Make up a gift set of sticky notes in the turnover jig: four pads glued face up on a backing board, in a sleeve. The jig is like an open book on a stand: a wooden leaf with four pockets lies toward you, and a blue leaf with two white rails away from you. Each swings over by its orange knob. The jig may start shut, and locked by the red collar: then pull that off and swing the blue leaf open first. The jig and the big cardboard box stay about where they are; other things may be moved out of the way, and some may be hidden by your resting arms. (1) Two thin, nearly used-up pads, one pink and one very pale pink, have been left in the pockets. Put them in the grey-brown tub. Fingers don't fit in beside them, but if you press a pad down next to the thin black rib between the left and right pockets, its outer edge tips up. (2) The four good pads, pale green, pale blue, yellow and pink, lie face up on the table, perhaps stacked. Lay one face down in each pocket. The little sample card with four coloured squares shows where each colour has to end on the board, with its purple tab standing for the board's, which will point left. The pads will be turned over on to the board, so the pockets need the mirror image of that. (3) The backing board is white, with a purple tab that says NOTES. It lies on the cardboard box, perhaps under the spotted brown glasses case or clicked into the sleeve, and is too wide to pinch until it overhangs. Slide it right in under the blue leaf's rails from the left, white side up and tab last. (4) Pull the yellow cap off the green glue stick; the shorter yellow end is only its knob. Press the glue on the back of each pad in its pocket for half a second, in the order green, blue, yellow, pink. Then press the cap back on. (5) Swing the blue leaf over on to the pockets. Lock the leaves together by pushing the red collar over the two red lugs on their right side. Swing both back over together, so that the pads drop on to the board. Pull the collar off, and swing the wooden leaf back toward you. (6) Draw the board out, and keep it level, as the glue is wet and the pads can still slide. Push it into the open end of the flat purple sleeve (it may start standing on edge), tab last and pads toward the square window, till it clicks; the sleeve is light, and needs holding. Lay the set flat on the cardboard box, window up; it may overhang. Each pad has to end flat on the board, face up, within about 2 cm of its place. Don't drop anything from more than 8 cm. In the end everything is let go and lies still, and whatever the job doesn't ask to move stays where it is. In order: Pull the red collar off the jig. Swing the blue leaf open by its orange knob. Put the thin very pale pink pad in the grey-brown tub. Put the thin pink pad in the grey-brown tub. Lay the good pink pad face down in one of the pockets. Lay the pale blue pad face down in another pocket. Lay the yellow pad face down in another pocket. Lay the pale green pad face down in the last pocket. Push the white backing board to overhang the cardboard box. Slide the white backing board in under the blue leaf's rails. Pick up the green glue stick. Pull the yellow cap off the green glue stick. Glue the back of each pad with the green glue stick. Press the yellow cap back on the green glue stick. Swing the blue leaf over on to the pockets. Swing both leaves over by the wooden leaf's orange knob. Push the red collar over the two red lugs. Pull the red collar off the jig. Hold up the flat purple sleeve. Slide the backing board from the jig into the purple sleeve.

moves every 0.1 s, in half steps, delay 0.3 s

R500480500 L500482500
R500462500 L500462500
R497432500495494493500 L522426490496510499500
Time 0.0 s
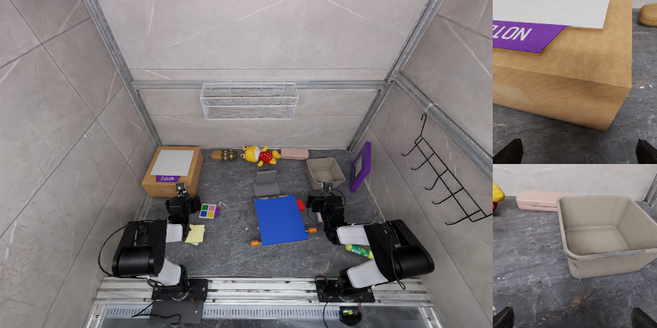C550 R585702374509537592600495492093 L426708373479548585598508519094

R495412503491490489500 L543394485494518498500
R488426495474476475500 L587390462481538497500
R483458483458466463500 L621416436466552496500
R480488469439450451471 L642448412448562499500
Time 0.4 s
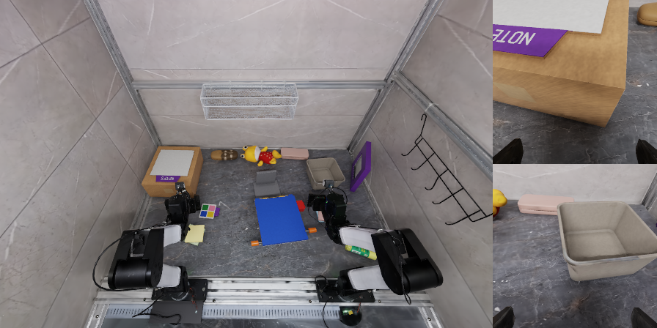C550 R585695374509537592600494493093 L427703372480549585598508518094

R476498460429436445471 L645466399439564502500
R472496454426424448485 L637470394438562504500
R467498447426414451500 L627464393442560505500
R462516437425406461500 L594474409452546506500
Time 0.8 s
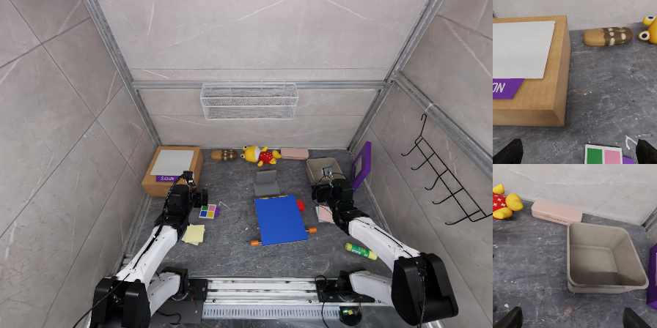C550 R583682375504544590598481505080 L443683369499551586600506497094

R460528430426400466500 L566488428462534507500
R458534423431394482500 L531508450472520505500
R454532422437390492500 L511508467482510503500
R450538418445388510500 L502500483492504501500
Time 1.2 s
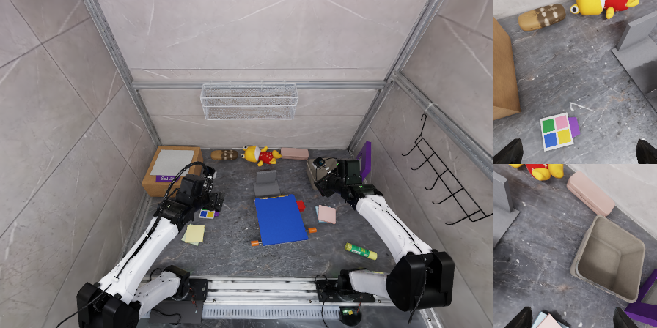C550 R579675374487572568579465551065 L467672356525570567593503462094

R445540417452388524500 L502490491
R445544417461394541500 L505484497
R444544421471400554500 L506482500
R449532431482422554500 L504484501
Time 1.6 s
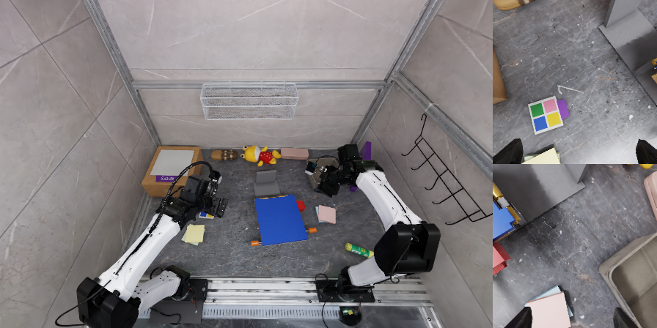C550 R576678370471588538546478586065 L469675351526578558590501457094

R456516445490440550500 L503490500
R465494461497464537500
R474486469495480527500
R483486474493490517500
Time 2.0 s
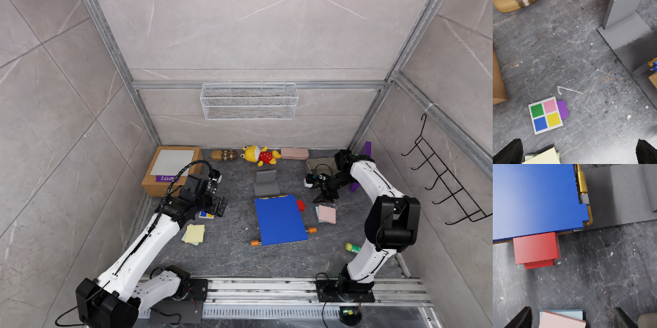C550 R570690362444583501500499600065 L469674351527577558590501457094

R487488478490496515500
R490490478489498512500
R490490478488500511500
R492492482489500509500
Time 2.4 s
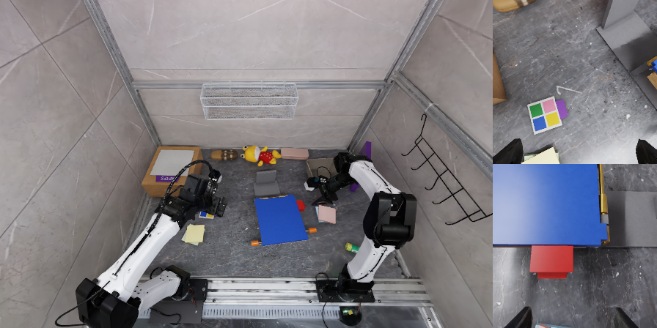C550 R568690360438578496488496599065 L469674350527577557590500457094

R495496485491500508500
R497498492493500505500
R500498497
hold
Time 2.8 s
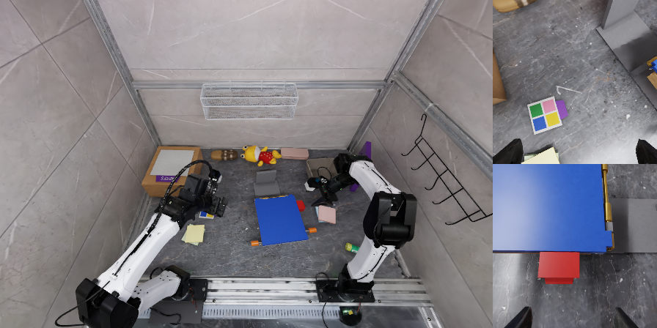C550 R567689358435575493488498599065 L469674350527577557590500457094

hold
hold
hold
hold
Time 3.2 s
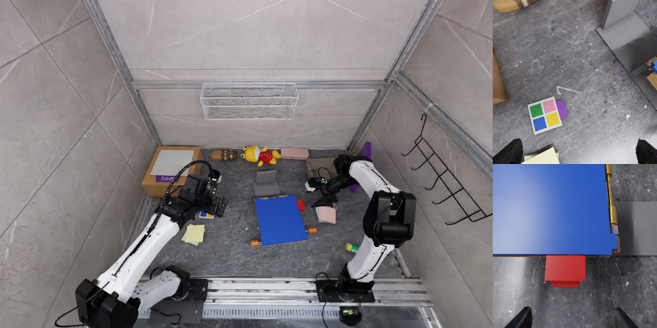C550 R567689357433574491488501599065 L469673350527577557590500457094

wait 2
R490520494
R478538486
R462548480
R451540483
R449518497511502499500
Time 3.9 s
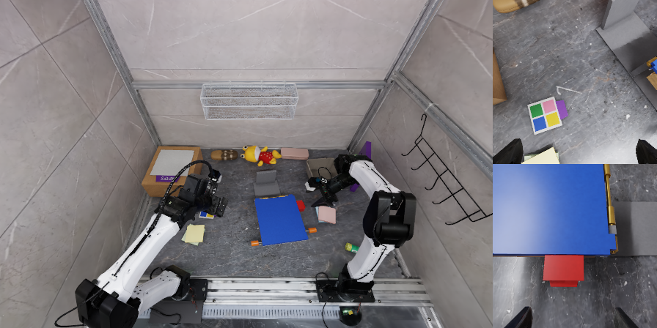C550 R566690357433574491488501599065 L469673350527577557590500457094

R454502504513502501500
R468496509510504501500
R479494506507504501500
R487494502504504501500
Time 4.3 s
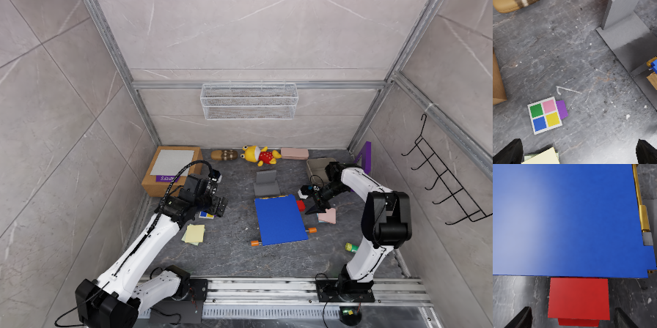C550 R560697353434574488486504599065 L469673350527577557590500457094

R490494499
R490494496
R490494496
R491494495504500501460
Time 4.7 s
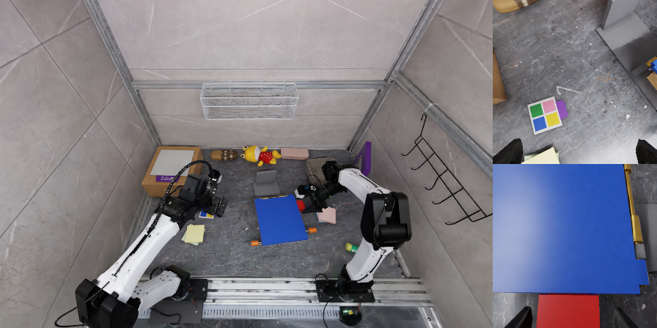C550 R558697355434574490487502599065 L469673350527577557590500457094

R493492496504500501460
R496494499504500501460
R497496500503500500460
R501496501501500501460
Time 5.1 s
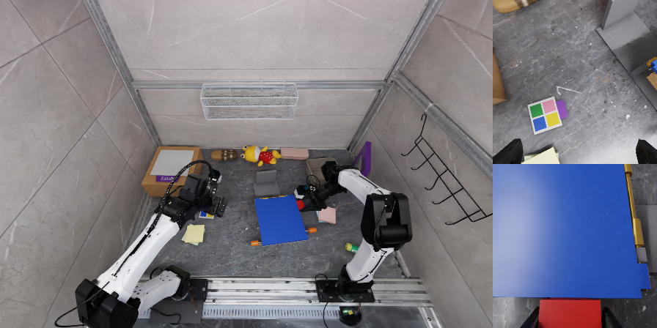C550 R557697354434574491488501599043 L469673350527577557590500457094

R507496501501500501460
R520496504
R531496504
R543496506
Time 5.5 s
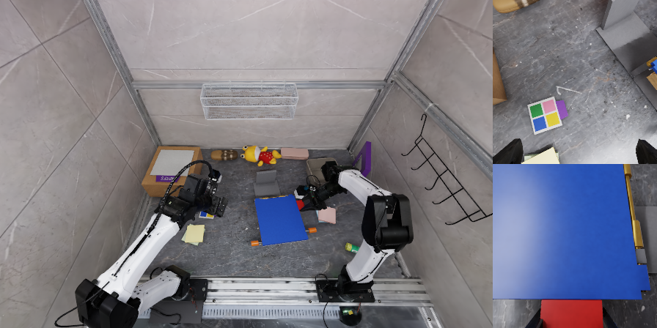C550 R557697354434575492488500599040 L469673350527577557590500457094

R554496508
R574490510489500498490
R590484510479500497490
R606480503474514490490
R614488486469526481490
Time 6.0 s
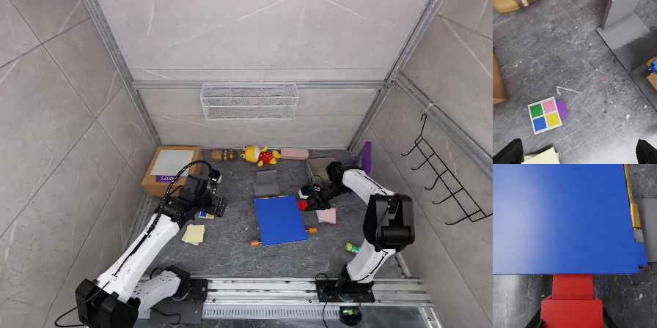C550 R561697354434575493489499599040 L469673350527577557590500457094

R611504462467548471490
R610510461471566464490
R608512462479584460490
R612514473486594458490
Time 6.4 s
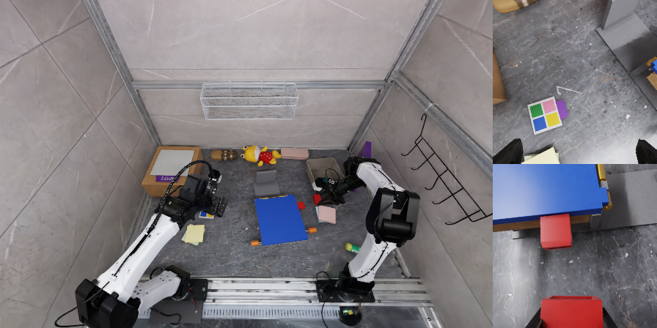C550 R578693358436576496501506600040 L469673350527577558590500457094

R612524485491602462490
R617532491495606466490
R619538496500608470490
R620538500505610473490
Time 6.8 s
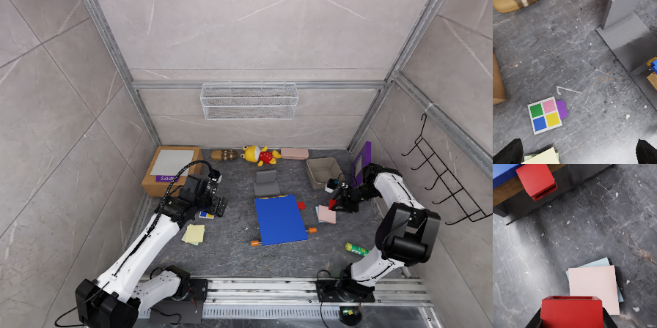C550 R592693351450586512541512590040 L469673350527577558590500457094

R622538504513612477490
R624538505517612481490
R627536508524612482490
R628534509529612483490
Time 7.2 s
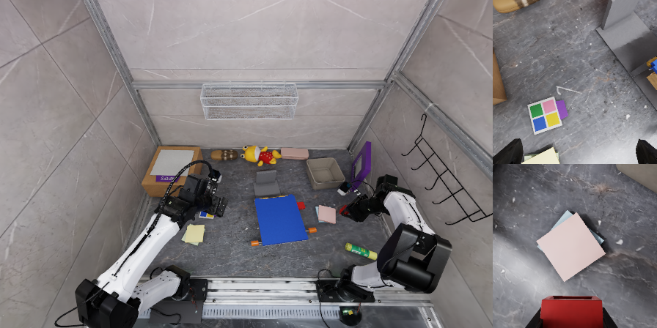C550 R605698347471590532582506557040 L469673350527577558590500457094

R628532509536612484490
R632530510542612486490
R625528512544600486490
R620526515544590486490
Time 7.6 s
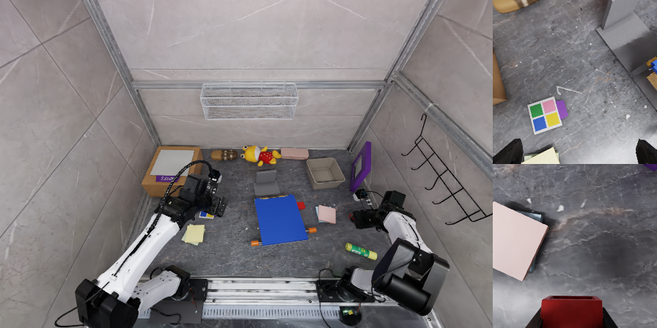C550 R618707343496589546600500507040 L469673350527577558590500457094

R598526520536564484490
R578530521527544484490
R562516520519528482490
R554504518516520482490
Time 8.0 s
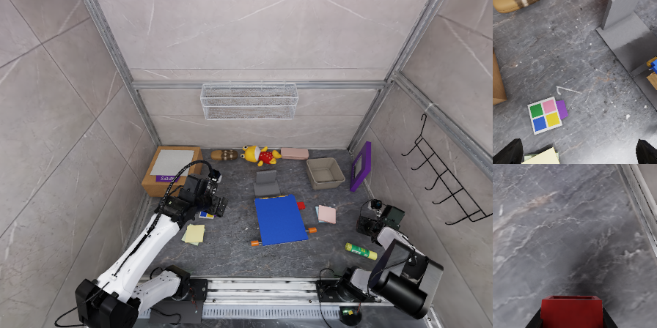C550 R628715341518582554594502467040 L469673350527577558590500457094

R548492516512514481490
R539496508508512485490
R534496504503510487490
R533496502502510489490
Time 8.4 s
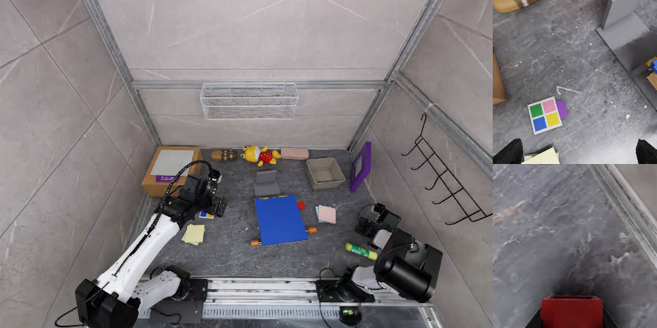C550 R633722343527577558588504453040 L469673350527577558590500457094

R530498500501510490525
R530498497501510490525
R525498498499508492523
R518496497500506494500
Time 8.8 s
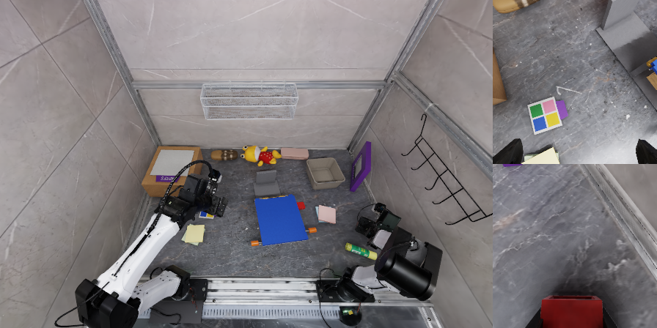C550 R634721344529575559588504453040 L469673350527577558590500457094

R508484499
R504468501
R494440500498494496500
R486414498498486496500
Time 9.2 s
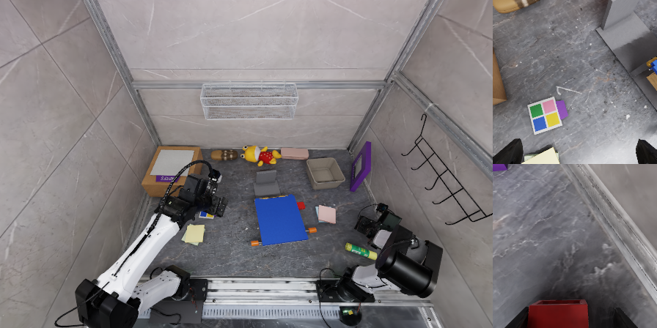C550 R637721344534574558586500449064 L469673350527577558590500457094

R452418487490458491500
R419440474479434487500
R386468460469412483500
R370480457466398481500
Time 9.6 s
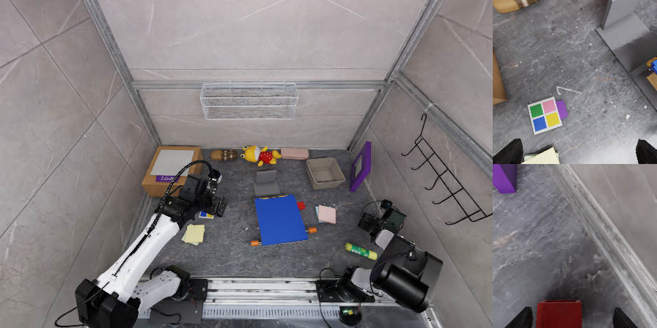C550 R638714344536572559586499449064 L469673350527577558590500457094

R364478457472390478471
R360472459476384476471
R357470456482382476484
R356468455484382475500
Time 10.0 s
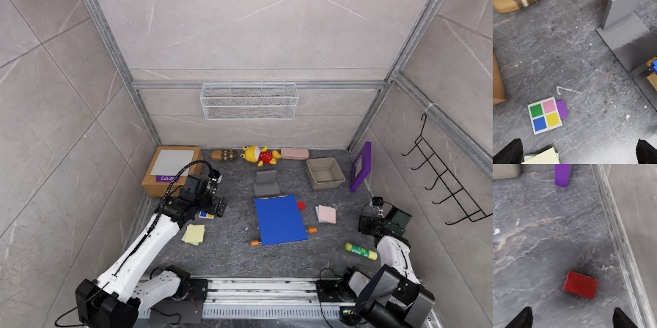C550 R629703340526573563596485478064 L469673350527577558590500457094

R355466452489382477500
R355466449490382478500
R358464446494384479500
R361464443499386480500
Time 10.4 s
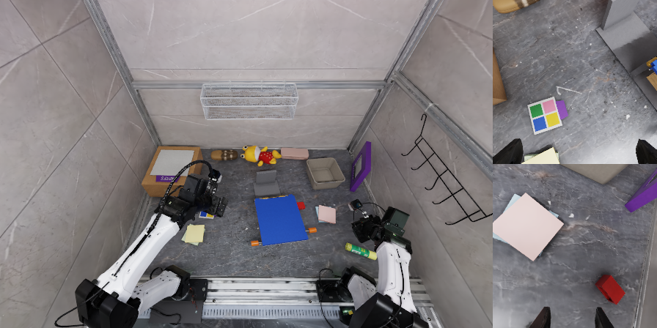C550 R612698336504576564590469531036 L469673350527577558590500457094

R363462440503386481500
R366460437507388483500
R380460439509398487500
R396466443506410490500
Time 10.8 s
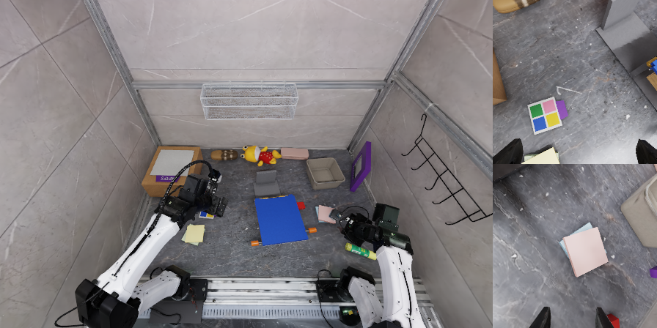C550 R591691331478579558548457576036 L469673350527577558590500457094

R429474453504438496500
R452482463501460499500
R474490472497478503500
R482492476495486503500
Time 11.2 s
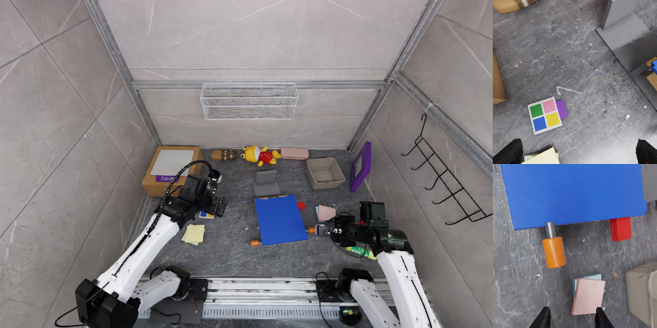C550 R575686326462579549506450586036 L469673350527577558590500457094

R485492478496488504500
R485492478496490504500
R485492478495490506500
R485492478495490506500
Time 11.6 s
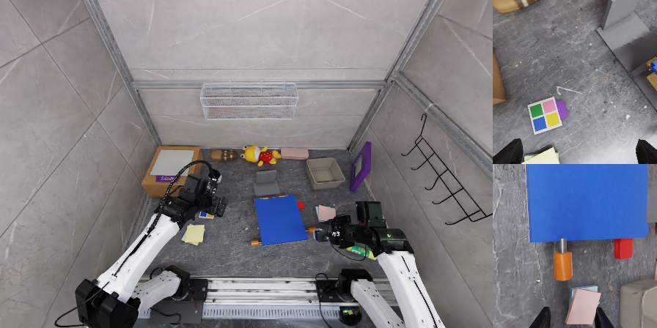C550 R572684324458579545493448585036 L469673350527577558590500457094

R486494482496492504500
R491496486496494504500
R494498492
R498498496
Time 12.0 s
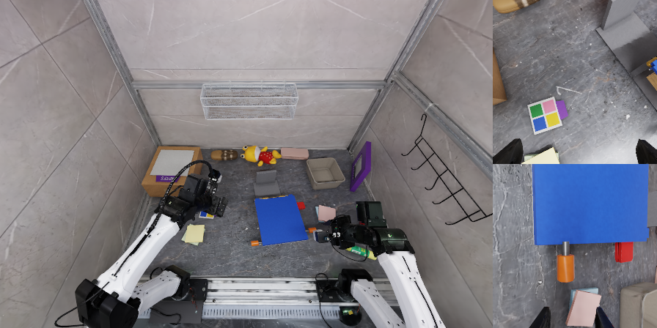C550 R571684323456579544491448585036 L469673350527577558590500457094

hold
hold
hold
hold
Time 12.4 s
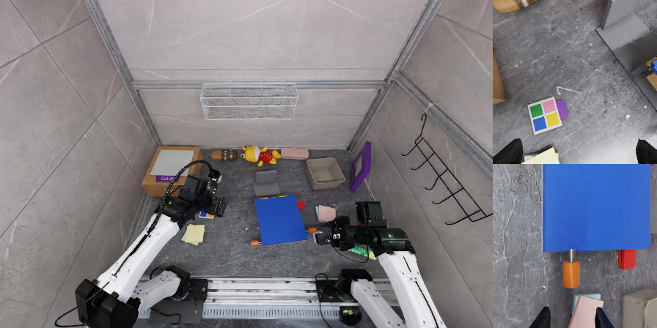C550 R569683321453579541489449586036 L469673350527577558590500457094

R496508504
R492516509
R481538518
R473560527
R475566531500506497500
R480558541503510497500
R490538539505512497500
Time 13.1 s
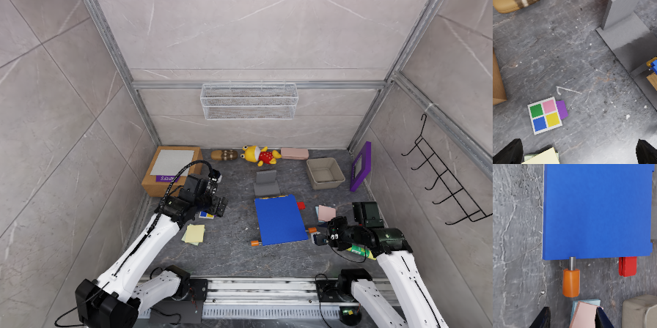C550 R567686321451578539487449585036 L469673350527577558590500457094

R496526534505512497500
R502512525507512498500
R505510518504510498500
R506512511501508499500
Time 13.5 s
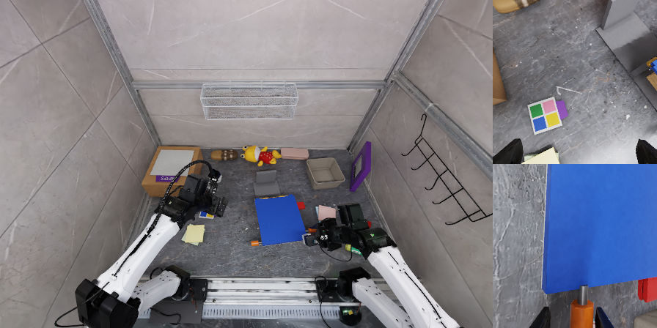C550 R562694324451579537486451586036 L469673350527577558590500457094

R506514508500506497500
R506514505500506497464
R506514505500506497464
R505510507500504497482
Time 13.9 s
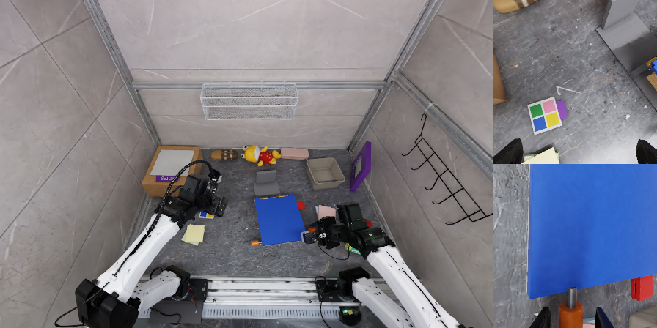C550 R562693326452578540488449585036 L469673350527577558590500457094

R505510507500504497481
R505502507500504497481
R505494507
R505472510
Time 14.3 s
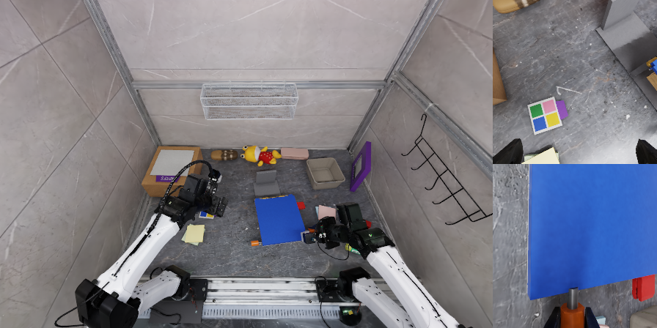C550 R562694326452578540488449585019 L469673350527577558590500457094

R504450514
R503418524
R502394534505504497490
R499382552510502498490
R495378565511502499490
R494382583511500499490
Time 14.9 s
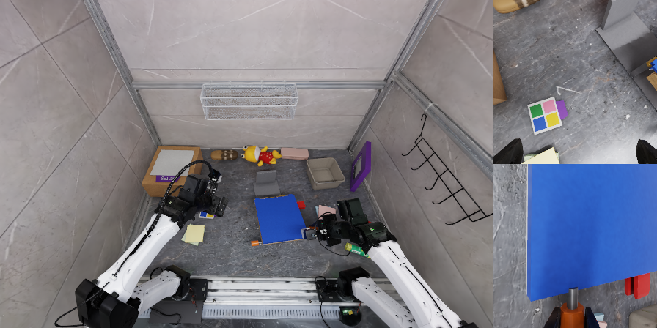C550 R562688327453580537489453587019 L469673350527577558590500457094

R492386597514500499490
R490400611516500500490
R487414620516500500490
R486434624511500499490
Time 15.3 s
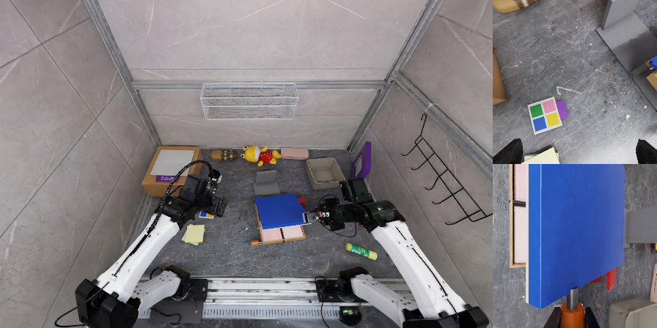C550 R561672334453581535489455589019 L469673350527577558590500457094

R488450625507500498490
R488474623
R489494618
R489510615
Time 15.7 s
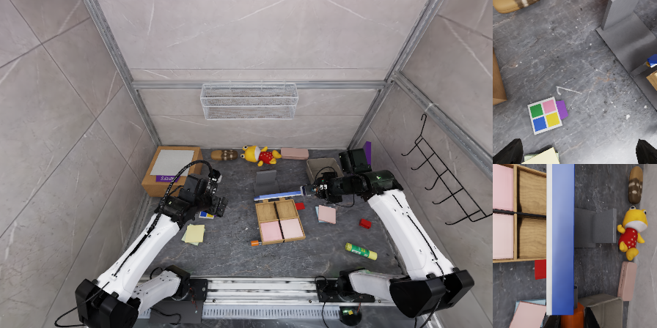C550 R559658350453579540489450586019 L469673350527577558590500457094

R488522613
R490536608
R491546604
R492558600
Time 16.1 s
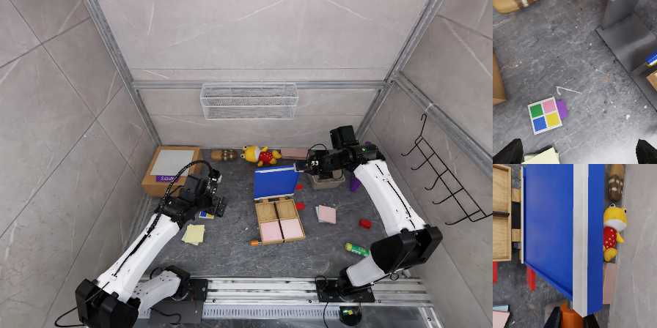C550 R556654374453578542490448585019 L469673350527577558590500457094

R490568596
R493580587
R494588580
R494598570
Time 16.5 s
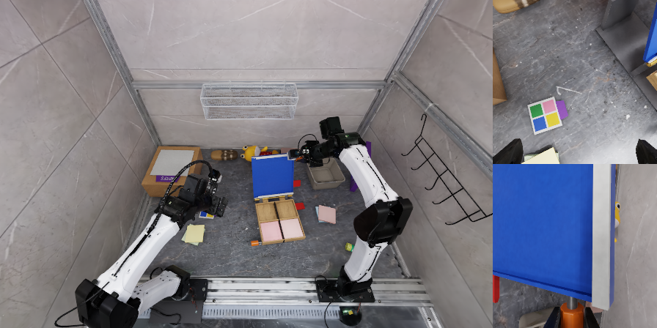C550 R554660390453578541490448585019 L469673350527577558590500457094

R495604563
R497608548
R498610538
R500594527
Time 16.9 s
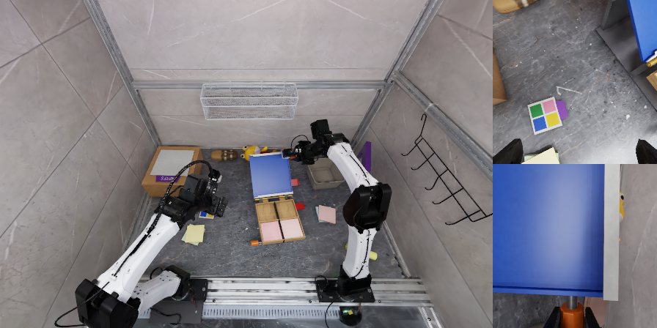C550 R552675405453578540489450586019 L469673350527577558590500457094

R501578517
R502560510
R503550508
R502540507
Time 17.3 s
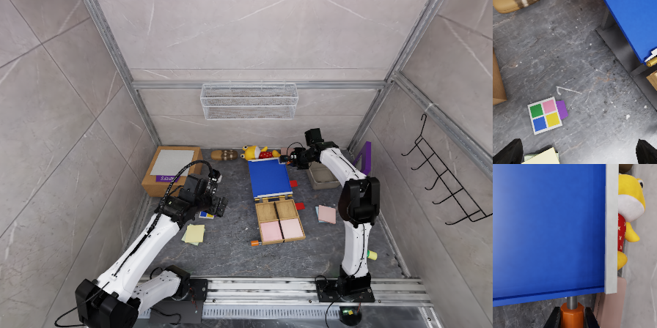C550 R552691410453579540489450586019 L469673350527577558590500457094

R503534505
R503526505
R503518505
R503518505501500499517
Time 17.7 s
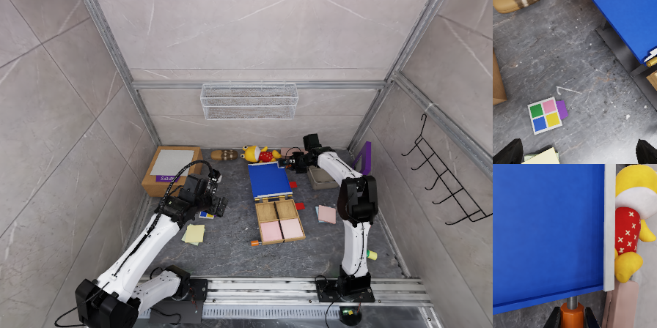C550 R552698410453579540489451586019 L469673350527577558590500457094

R503518505501500499517
R503518505501500499515
R503514503
R508504497
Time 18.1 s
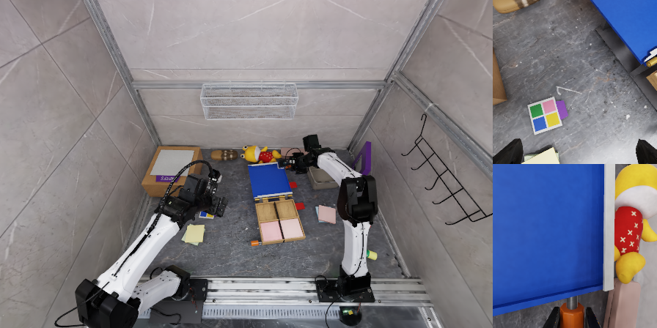C550 R552699410453579540489450586020 L469673350527577558590500457094

R513494488
R524470476
R535446464
R536436465
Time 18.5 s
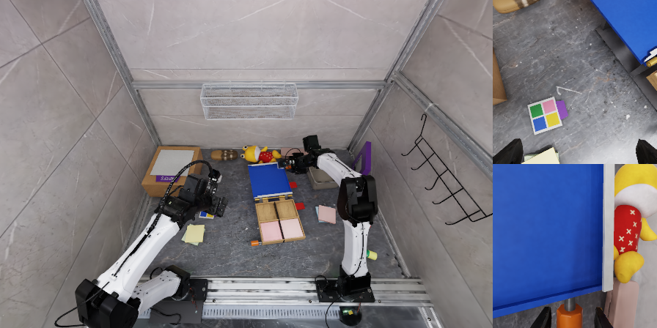C550 R552699411454578541490449585034 L469673350527577558590500457094

R529430470
R514446475
R503466479
R500476482
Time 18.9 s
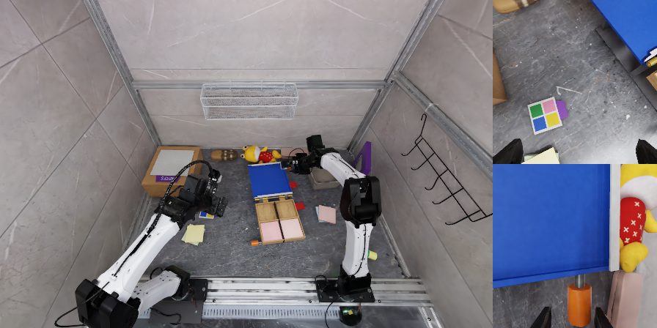C550 R556697409455580540490451587035 L469673350527577558590500457094

R500476484
R501474487
R501474487
R499474489
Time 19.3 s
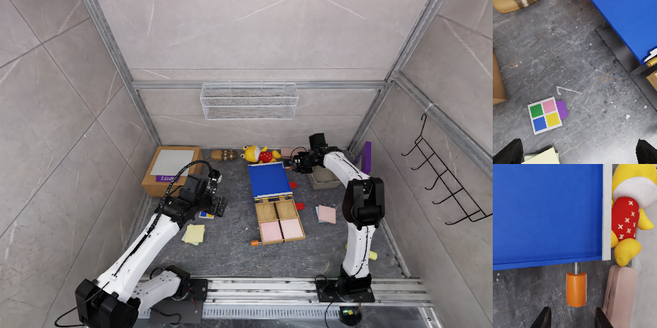C550 R557694408455580540490451586035 L469673350527577558590500457094

R501476493
R500484497
hold
R500504500
